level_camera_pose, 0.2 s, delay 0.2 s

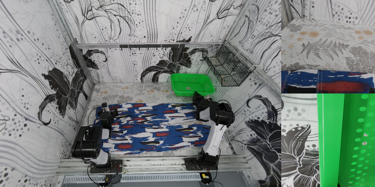R 483 784 639, 7 3 100, -1 100 -3, 14. L -256 780 482, -17 29 94, 98 -3 19, 91. Camera 879, 0 78 63, 100 0 0
R621696410507503600499600497014 L436695370483529594598497519091

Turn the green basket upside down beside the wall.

R619695410506502600500600498000
